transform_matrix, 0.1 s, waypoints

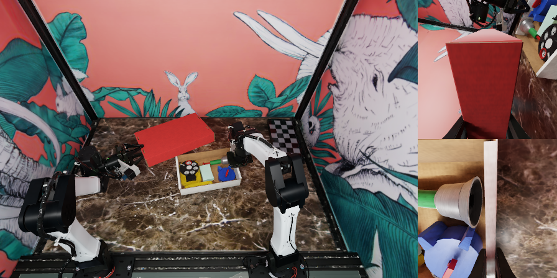R 391 -193 55, 14 2 -99, 18 -98 0, 9. L 382 200 186, 49 -87 -2, -16 -7 -99, 43. Camera -126 -58 870, 64 -1 -77, -1 -100 0
right matrix: 0.974 0.176 0.143 0.391 0.175 -0.984 0.024 -0.193 0.144 0.002 -0.990 0.055; gripper: 0.009
left matrix: -0.857 -0.155 0.492 0.382 -0.487 -0.070 -0.870 0.200 0.170 -0.985 -0.016 0.186; gripper: 0.043

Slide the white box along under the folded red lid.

right matrix: 0.926 0.293 0.237 0.450 0.284 -0.956 0.070 -0.201 0.247 0.002 -0.969 0.067; gripper: 0.000
left matrix: -0.854 -0.144 0.499 0.381 -0.495 -0.069 -0.866 0.200 0.159 -0.987 -0.012 0.187; gripper: 0.000
